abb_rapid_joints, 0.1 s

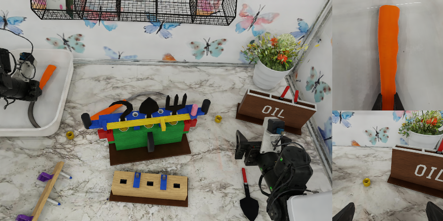R joints -2 92 14 62 -5 -2, 366 -307 95, 96 4 -26, 4 -100 1, 96. L joints 11 138 105 -23 13 16, 574 383 21, 58 -11 -81, -17 -99 2, 15. Camera 1 -4 698, 59 -7 -80, -3 -100 6
T_ROB_R: MoveAbsJ [-2.4,92.0,14.1,61.8,-4.7,-2.4], vmax, fine, tool0;
T_ROB_R: g_MoveTo 95.8;
T_ROB_L: MoveAbsJ [11.1,137.7,104.6,-23.2,13.1,16.3], vmax, fine, tool0;
T_ROB_L: g_MoveTo 15.1;

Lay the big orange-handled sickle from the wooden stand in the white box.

T_ROB_L: MoveAbsJ [11.1,137.7,104.8,-22.4,12.8,16.4], vmax, fine, tool0;
T_ROB_L: g_MoveTo 40.2;
